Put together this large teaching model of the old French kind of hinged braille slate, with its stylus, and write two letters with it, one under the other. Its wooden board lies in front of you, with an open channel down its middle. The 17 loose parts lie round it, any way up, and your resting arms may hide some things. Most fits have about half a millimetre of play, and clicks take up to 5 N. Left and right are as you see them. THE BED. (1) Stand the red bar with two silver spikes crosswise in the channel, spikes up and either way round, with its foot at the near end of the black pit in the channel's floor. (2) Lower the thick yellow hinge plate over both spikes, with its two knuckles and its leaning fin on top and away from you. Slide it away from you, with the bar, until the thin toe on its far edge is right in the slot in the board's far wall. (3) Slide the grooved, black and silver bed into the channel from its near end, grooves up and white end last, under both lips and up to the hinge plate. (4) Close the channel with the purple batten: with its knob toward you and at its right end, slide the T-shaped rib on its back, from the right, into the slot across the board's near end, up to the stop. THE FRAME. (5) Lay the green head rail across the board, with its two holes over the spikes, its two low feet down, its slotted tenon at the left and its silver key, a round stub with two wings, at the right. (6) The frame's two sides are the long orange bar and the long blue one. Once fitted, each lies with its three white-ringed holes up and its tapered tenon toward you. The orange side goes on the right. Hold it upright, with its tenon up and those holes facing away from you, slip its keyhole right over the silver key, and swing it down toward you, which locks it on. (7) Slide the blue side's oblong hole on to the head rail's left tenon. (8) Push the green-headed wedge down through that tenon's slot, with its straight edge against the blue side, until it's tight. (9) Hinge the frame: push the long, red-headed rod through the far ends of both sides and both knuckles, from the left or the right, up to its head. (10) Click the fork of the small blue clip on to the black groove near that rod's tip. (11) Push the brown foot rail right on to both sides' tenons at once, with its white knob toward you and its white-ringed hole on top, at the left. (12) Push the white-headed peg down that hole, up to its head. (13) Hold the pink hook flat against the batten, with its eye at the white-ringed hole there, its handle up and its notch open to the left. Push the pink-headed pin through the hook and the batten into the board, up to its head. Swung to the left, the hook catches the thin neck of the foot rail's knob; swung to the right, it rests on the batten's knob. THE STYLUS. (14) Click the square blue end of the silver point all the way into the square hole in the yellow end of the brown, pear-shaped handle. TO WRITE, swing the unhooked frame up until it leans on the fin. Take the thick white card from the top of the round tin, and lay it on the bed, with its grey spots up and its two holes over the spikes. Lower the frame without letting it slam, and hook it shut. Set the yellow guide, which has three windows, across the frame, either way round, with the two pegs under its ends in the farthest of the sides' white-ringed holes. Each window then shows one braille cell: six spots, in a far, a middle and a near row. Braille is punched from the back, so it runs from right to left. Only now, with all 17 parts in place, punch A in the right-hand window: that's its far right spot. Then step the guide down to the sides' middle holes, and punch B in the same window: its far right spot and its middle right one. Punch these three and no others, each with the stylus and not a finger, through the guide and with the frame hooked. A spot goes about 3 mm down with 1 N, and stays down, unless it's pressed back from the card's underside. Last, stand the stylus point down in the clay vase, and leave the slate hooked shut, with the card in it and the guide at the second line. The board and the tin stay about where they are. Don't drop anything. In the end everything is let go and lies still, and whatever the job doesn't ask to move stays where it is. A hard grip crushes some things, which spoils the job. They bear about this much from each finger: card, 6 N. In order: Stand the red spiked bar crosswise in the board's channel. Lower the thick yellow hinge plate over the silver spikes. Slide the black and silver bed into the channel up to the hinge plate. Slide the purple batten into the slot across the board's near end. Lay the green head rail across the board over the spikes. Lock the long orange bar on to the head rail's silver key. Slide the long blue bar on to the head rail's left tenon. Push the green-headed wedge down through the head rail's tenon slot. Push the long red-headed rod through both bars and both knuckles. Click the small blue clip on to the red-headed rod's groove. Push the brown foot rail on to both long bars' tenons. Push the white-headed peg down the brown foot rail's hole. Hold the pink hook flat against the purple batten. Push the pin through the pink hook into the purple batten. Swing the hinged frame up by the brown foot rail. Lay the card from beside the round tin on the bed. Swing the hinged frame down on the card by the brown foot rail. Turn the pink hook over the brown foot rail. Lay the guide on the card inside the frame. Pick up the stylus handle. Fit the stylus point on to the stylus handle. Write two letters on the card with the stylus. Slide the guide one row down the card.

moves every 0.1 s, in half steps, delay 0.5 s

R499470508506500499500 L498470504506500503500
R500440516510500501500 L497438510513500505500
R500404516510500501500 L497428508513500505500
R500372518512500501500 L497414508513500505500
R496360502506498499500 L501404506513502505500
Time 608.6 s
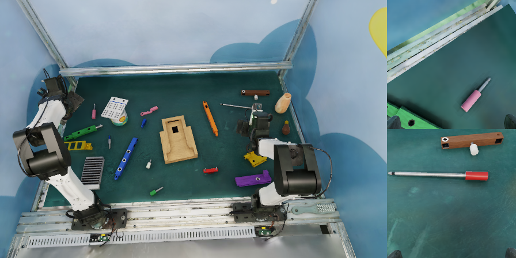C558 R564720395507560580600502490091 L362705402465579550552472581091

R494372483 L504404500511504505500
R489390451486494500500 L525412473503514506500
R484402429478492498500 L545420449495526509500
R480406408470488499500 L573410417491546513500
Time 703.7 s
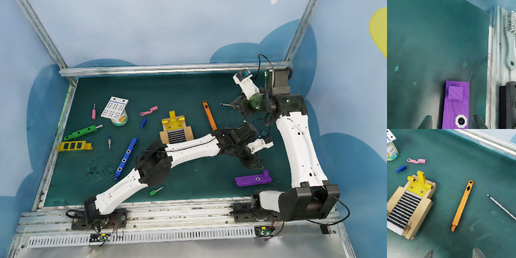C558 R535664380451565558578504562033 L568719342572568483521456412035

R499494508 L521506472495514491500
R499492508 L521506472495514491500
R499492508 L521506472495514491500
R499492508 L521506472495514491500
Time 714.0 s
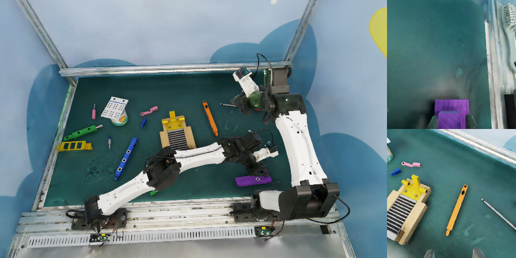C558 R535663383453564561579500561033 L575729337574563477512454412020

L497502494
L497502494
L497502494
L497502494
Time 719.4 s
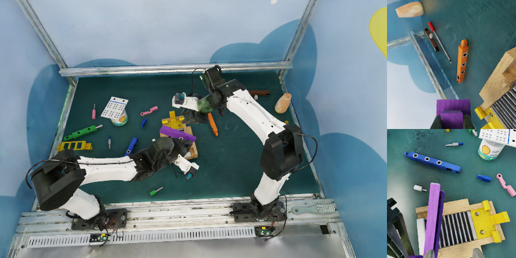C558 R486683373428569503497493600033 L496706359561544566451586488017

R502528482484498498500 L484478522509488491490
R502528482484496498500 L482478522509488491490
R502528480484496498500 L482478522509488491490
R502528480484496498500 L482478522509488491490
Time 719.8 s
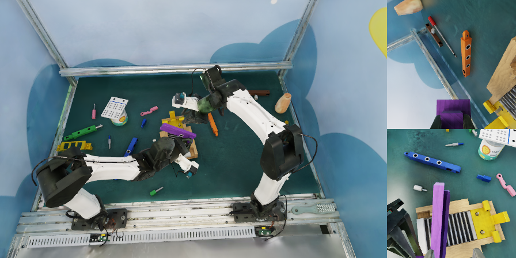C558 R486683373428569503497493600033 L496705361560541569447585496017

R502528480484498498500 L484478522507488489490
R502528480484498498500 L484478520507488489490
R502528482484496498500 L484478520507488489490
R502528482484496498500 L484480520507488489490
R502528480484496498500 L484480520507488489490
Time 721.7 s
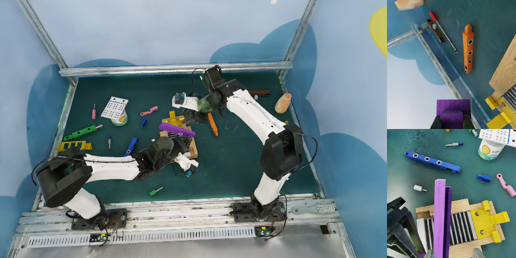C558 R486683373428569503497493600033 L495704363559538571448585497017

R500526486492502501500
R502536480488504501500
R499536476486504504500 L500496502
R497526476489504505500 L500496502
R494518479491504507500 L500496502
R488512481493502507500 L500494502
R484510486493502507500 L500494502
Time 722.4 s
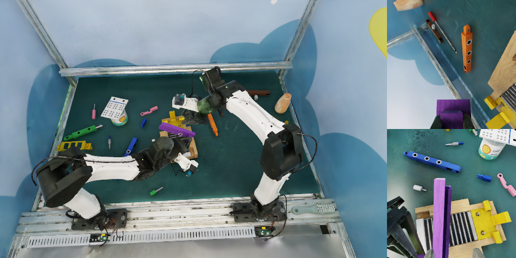C558 R486685372428570502497494600033 L495705362559539571447585497017

R483508488494500505500 L500494502
R485510490494500505500 L500494502
R489512489492500503500 L500494502
R491518489492502501500 L500494502
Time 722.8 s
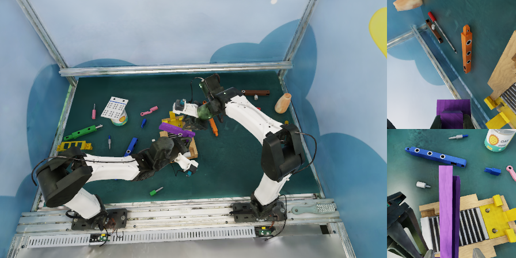C558 R486691370428570501499498600033 L495705362559539571447585497017

R489522489492502501500 L500494502
R491524489492502501500 L500494502
R493522491492502499500 L500496502
R495522494492502499500 L500494502
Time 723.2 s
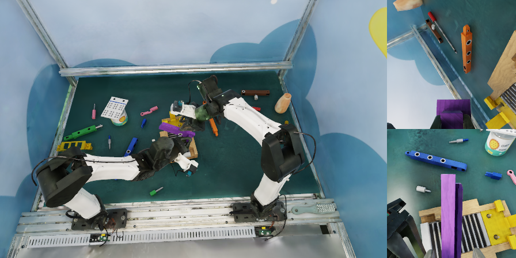C558 R484691370427568501499497600033 L495705362559539571447585497017

R497520494492502499500 L500496502
R499520494492502499500 L500496502
R499522492492502497500 L500496502
R501522492492500497500 L500496502
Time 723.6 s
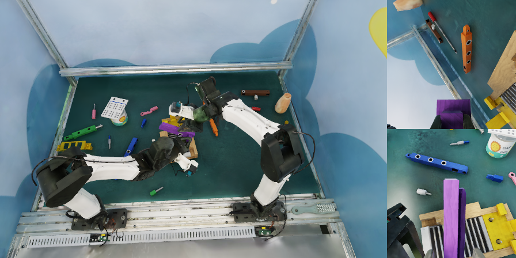C558 R482692369426567501499497600033 L495705362559539571447585497017

R501522492492500497500 L500496502
R503522494492502497500
R503522494492502497500
R503522494492500497500
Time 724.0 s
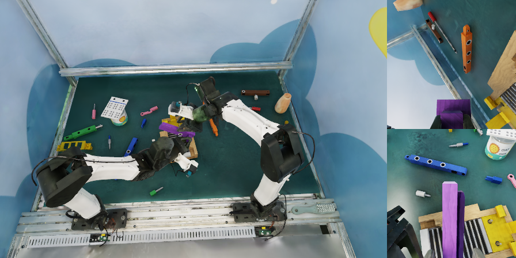C558 R481692369426567502499497600033 L495705362559539571447585497017

R503522494492500497500
R503522492492500497500
R503522492492500497500
R503522494492502497500
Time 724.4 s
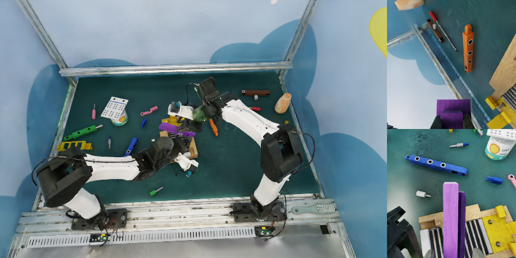C558 R481692369426567501499497600033 L495704363559538571448585497017

R503522494492502497500
R503522494492502497500
R503524492492500497500
R503524492492500497500
R501520494492500497500
R502516496492500497500
R502516496492500497500
R501512494494500499500
R501510494494500499500
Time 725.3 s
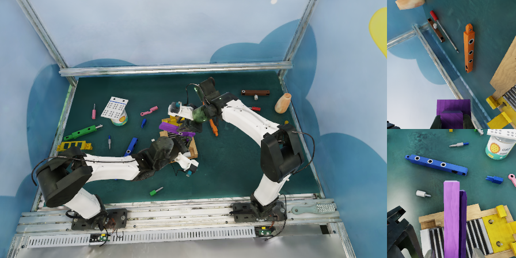C558 R481693369426567501499497600033 L495704363559538571448585497017

R501508494
R501508494
R501508494
R501508494
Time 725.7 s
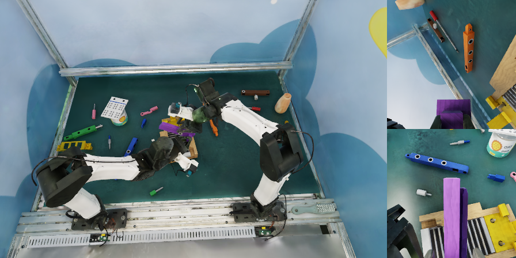C558 R481694369426567501499498600033 L495704363559538571448585497017

R502506496496500498500
R502504496
R502506496
R501508494
R501508494
R501508494
R501508494
R501508494
R501508494
R502506496
R502504496
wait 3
R500502498498500500492
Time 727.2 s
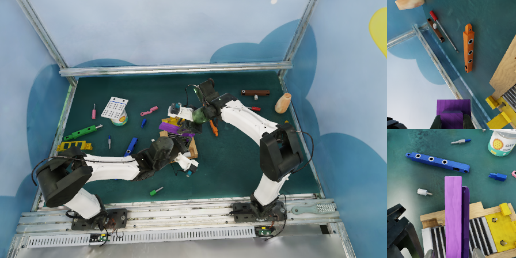C558 R481694369426568500499499600033 L495704363559538571448585497017

R500502498498500500492
R500502498498500500484
R500500498498500500484
R500500498498500500487
R500500500500500500491
R500500500500500500495
R500500500500500500495
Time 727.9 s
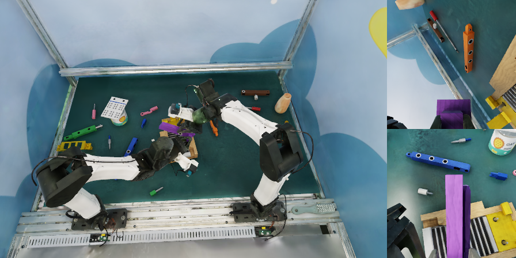C558 R481695369427568500500500600023 L495704363559538571448585497017

R500500500500500500495
hold
hold
hold
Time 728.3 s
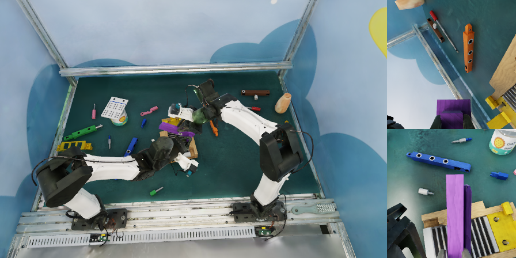C558 R481695368427568499500500600013 L495704363559538571448585497017

L506492497502502498514
L510482497504502496512
L510482499504502496509
L508484497504502496500
L504474496505502493500
L501464490505502491500
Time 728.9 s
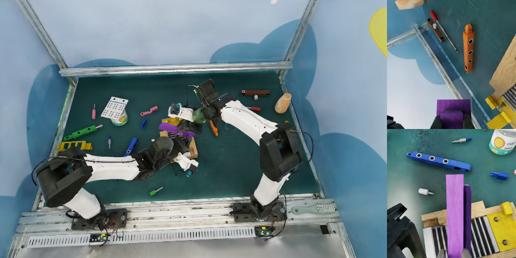C558 R481695368427568499500500600013 L495704363559538571448585497018

L494464483505502493500
L485464475504502496500
L479468470
L476470466502500496500
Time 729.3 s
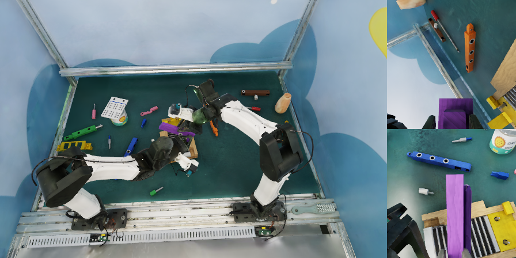C558 R482695368427568499500501600013 L495704363559537571449586498029

R508464499506502503490 L482476464493496489500
R515428494511502507490 L484488464482492484500
R539394473511504505490 L488508465464482470500
R559364455513506505490 L490520465451476459500
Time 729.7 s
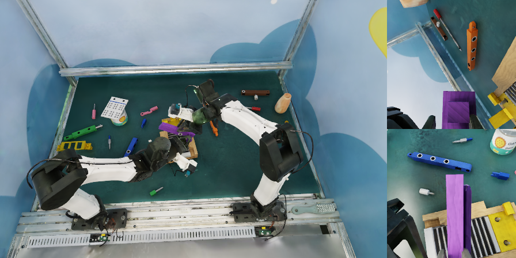C558 R481695368426568499499501600013 L493702361560536572450586498029

R590390442513506492490 L496534464438468449500
R617438435511506477490 L500540466431462443500
R635524445509500455490 L500536468429458438500
R640588456509492439490 L501536470426456436500
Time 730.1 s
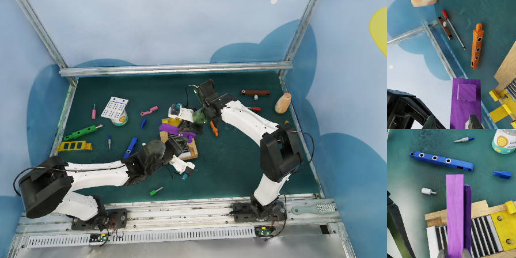C558 R482694366427568498499502600013 L492698357562534571457590495029

R632648475504482429490 L497540470424454436500
R622674490502474427490 L496540468424454436500
R598676515503470437490 L496538468424452436500
R578676534504468447490 L496538468424452436500
